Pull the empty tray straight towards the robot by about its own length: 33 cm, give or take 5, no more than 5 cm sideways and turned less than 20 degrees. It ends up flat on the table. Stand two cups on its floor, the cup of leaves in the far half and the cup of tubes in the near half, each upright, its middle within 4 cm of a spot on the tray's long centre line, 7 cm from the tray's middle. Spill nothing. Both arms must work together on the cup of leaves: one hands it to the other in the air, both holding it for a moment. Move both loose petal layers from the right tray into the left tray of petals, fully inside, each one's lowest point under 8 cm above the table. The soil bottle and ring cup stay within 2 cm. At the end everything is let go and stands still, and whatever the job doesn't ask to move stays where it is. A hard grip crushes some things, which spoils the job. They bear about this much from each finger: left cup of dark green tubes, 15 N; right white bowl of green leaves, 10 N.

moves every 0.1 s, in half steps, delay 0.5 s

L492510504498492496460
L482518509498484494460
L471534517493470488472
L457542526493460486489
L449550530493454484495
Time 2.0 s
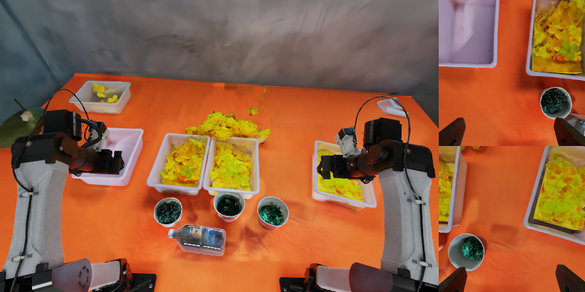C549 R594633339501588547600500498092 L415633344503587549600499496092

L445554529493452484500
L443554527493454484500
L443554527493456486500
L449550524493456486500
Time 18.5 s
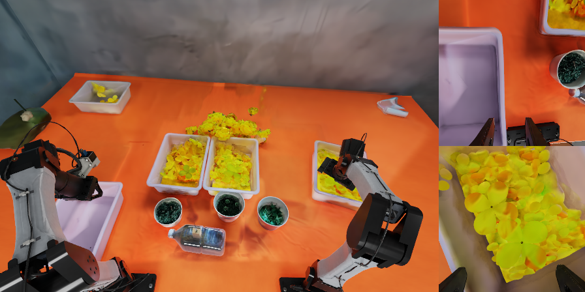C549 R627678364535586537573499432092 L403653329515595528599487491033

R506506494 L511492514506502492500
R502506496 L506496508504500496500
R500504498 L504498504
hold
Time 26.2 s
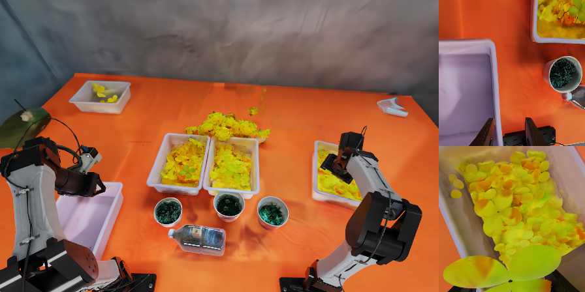C549 R624673367536586537574498432069 L405651332520593532598483488033

R424502504506490500500
R424502502506490502500
R424502502506492502500
R424502502508492500500
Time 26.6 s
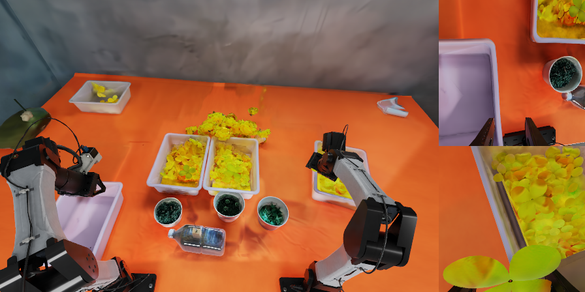C549 R609672369532584544581500441069 L405651332520593532598483488033

R424504504508492500500
R426504501506492500500
R428504503506492500500
R428508505506490500500
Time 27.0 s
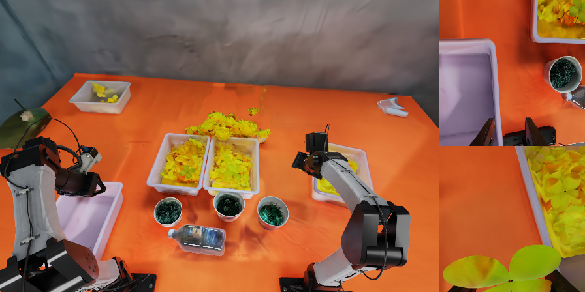C549 R595672372528582550586501449069 L405651332520593532598483488033

R426510507506488500500
R426518507504488498500
R426524507502486498500
R426528509500486498500
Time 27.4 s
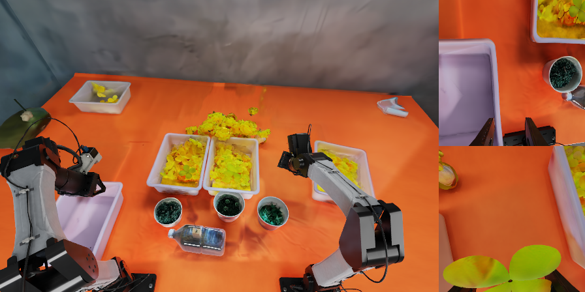C549 R580671374523580556590503457069 L405651332520593532598483488033

R426526511500486498500
R425520516502486498500
R423512520506486498500
R421506524508486498500
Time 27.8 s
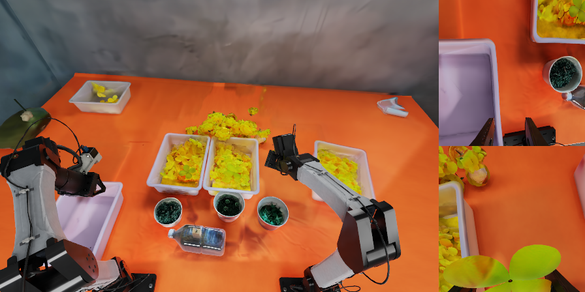C549 R565670376517576563594506467069 L405651332520593532598483488033

R421504522508484498500
R421506522506484498500
R421508522506484498500
R419508524506484496500
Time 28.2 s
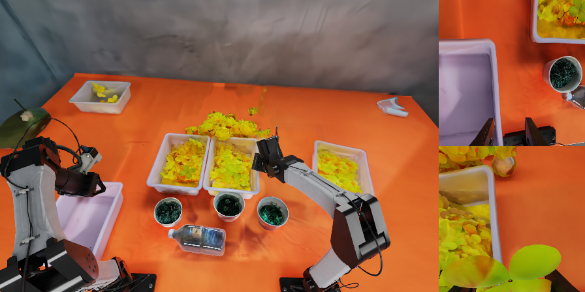C549 R552673377511575565597505478069 L405651332520593532598483488033

R419510524506482496500
R419510524506482496500
R421510522506482496500
R419510522506482496500
